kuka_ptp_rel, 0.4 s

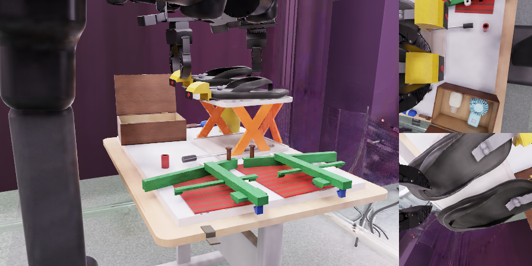R joints -75 -34 72 -84 20 -14 54, 584 -2 272, 36 54 -76, 35 68 65, 29. L joints -104 44 -105 -115 -3 -14 -82, 375 110 241, 5 5 -100, -9 99 5, 54. Camera 0 -954 336, 37 90 -24, 92 -38 0

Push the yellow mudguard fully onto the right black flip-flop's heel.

R: PTP_REL {A1 -0.20, A2 1.03, A3 -0.02, A4 1.48, A5 -0.79, A6 0.87, A7 0.89}
R: GRIP(30.4)
L: PTP_REL {A1 -0.01, A2 0.00, A3 0.00, A4 0.00, A5 0.05, A6 0.05, A7 0.00}
L: GRIP(13.2)
